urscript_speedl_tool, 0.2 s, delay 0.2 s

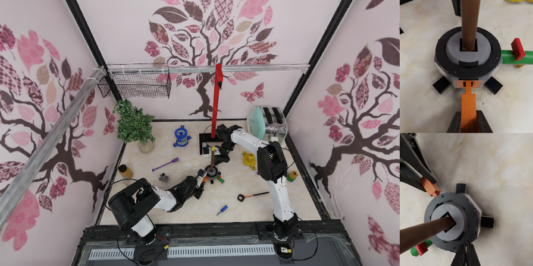R 81 820 464, -42 86 -28, -15 24 96, 0. L 4 863 366, 53 59 61, 76 0 -65, 13. Camera 894, -1 76 65, 100 1 0

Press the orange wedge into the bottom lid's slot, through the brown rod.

speedl(in_tool([-0.068, 0.002, 0.064, 0.04, -0.22, 0.09]), a=5) # right
rq_move(255) # right
speedl(in_tool([-0.001, -0.001, -0.001, 0.00, 0.00, 0.00]), a=5) # left
rq_move(255) # left
